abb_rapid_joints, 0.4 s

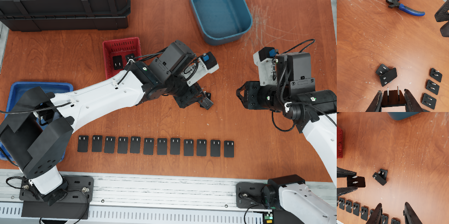R joints 12 67 48 -43 -15 11, 266 -202 138, 39 35 -85, 14 -94 -32, 31. L joints -47 107 72 -18 20 2, 275 -85 98, 12 -64 -76, -85 -46 26, 29. Camera 8 4 855, 26 -1 -96, 4 -100 2
T_ROB_R: MoveAbsJ [12.0,66.8,48.5,-43.2,-15.0,11.3], vmax, fine, tool0;
T_ROB_R: g_MoveTo 31.3;
T_ROB_L: MoveAbsJ [-47.2,107.5,72.0,-17.9,20.2,2.5], vmax, fine, tool0;
T_ROB_L: g_MoveTo 28.8;

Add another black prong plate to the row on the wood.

T_ROB_R: MoveAbsJ [11.8,76.0,56.8,-50.9,-32.7,21.5], vmax, fine, tool0;
T_ROB_R: g_MoveTo 30.3;
T_ROB_L: MoveAbsJ [-41.7,107.4,64.6,-4.3,40.4,18.9], vmax, fine, tool0;
T_ROB_L: g_MoveTo 22.6;
